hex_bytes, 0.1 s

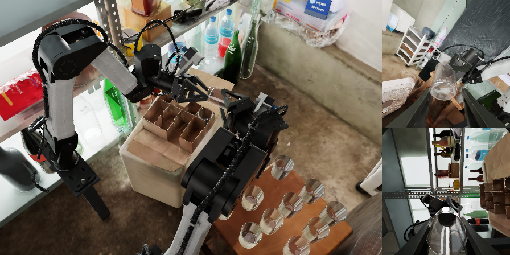R 93 669 545, -51 1 86, -3 100 -3, 50. L 45 671 559, 91 1 -41, -32 -62 -72, 56. Camera 960, 0 83 56, 100 0 0

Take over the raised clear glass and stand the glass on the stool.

8327FB7877E38027F0EF47EF80079A8087F77F1681
